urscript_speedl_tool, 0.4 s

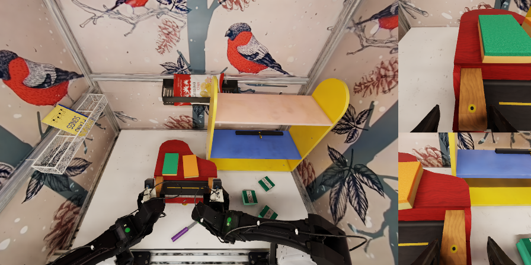R 86 711 297, 4 40 92, 100 -3 -3, 56. L -181 722 295, -4 44 90, 100 3 3, 56. Camera 875, 2 75 67, 100 -2 0

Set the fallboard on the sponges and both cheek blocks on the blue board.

speedl(in_tool([-0.003, 0.001, 0.021, 0.01, 0.01, 0.04]), a=5) # right
rq_move(104) # right
speedl(in_tool([-0.020, -0.002, 0.029, 0.01, -0.01, 0.02]), a=5) # left
rq_move(102) # left
